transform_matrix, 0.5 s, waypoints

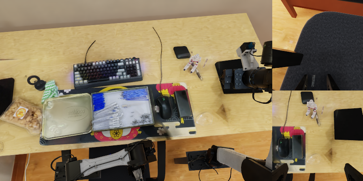R 276 -355 637, 47 -1 -88, 0 -100 1, 95. L -67 26 13, -62 -22 -75, -27 96 -5, 33. Camera 9 28 1214, 39 -2 -92, -7 -100 -1
right matrix: 0.883 -0.004 0.470 0.276 0.000 -1.000 -0.009 -0.355 0.470 0.008 -0.883 0.637; gripper: 0.095
left matrix: -0.737 -0.273 -0.619 -0.067 -0.173 0.960 -0.218 0.026 0.654 -0.054 -0.755 0.013; gripper: 0.033

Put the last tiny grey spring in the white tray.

right matrix: 0.883 -0.004 0.470 0.277 0.000 -1.000 -0.008 -0.355 0.470 0.007 -0.883 0.637
left matrix: -0.757 -0.280 -0.591 -0.062 -0.178 0.958 -0.225 0.024 0.629 -0.065 -0.775 0.008; gripper: 0.016
